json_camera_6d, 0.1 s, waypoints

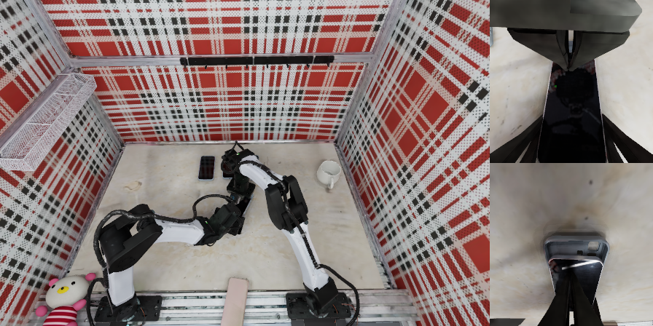R -21 153 983, -6 68 73, 92 32 -23, 0. L -47 220 945, 27 -5 96, 92 29 -25, 74. Camera 881, 0 -64 -77
{"right": {"position": [-0.021, 0.153, 0.983], "rotation": [0.393, -0.656, 0.645, 0.918, 0.324, -0.229], "gripper": 0.000}, "left": {"position": [-0.047, 0.220, 0.945], "rotation": [0.269, -0.955, -0.123, 0.924, 0.292, -0.247], "gripper": 0.074}}

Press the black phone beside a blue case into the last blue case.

{"right": {"position": [-0.005, 0.144, 0.962], "rotation": [0.392, -0.637, 0.664, 0.918, 0.317, -0.238], "gripper": 0.000}, "left": {"position": [-0.046, 0.220, 0.945], "rotation": [0.268, -0.956, -0.122, 0.924, 0.291, -0.249], "gripper": 0.070}}
